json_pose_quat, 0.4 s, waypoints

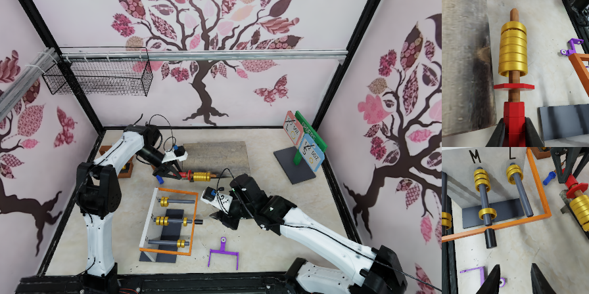R 194 -41 179, 26 69 -68, 95 -31 5, 34. L 370 101 133, -23 -70 -68, -97 13 20, 20. Camera -124 -51 889, 64 -2 -77, -2 -100 0
{"right": {"position": [0.194, -0.041, 0.179], "rotation": [0.218, -0.736, -0.544, -0.339], "gripper": 0.034}, "left": {"position": [0.370, 0.101, 0.133], "rotation": [0.355, 0.634, -0.662, 0.187], "gripper": 0.020}}

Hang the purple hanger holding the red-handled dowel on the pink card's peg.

{"right": {"position": [0.153, -0.077, 0.117], "rotation": [0.184, -0.745, -0.592, -0.246]}, "left": {"gripper": 0.000}}
